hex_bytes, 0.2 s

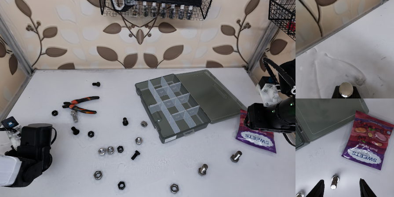R 323 429 295, 5 91 40, 99 0 -11, 49. L -415 535 282, -72 47 50, 62 13 77, 15. Camera 571, 0 74 68, 100 0 0

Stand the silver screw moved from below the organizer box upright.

8008008008008008007987BA80983480B8547F5FFF
